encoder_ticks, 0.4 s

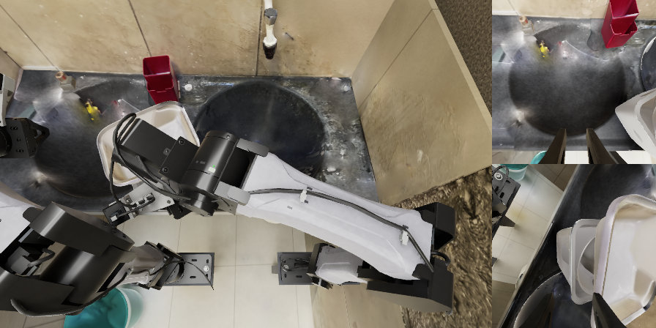R joints 68 87 92 -63 4 -56, 149 153 246, 25 45 -86, 78 43 45, 39. L joints 58 87 94 -73 33 50, 253 426 265, 63 0 -77, 1 -100 1, 21. Camera -5 14 701, 40 -2 -92, -1 -100 2
2821,3041,3092,1330,2096,1409,39,2704,3043,3122,1223,2427,2621,21

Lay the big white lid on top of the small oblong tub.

2819,3024,3089,1332,2093,1420,40,2704,3043,3122,1223,2427,2621,22
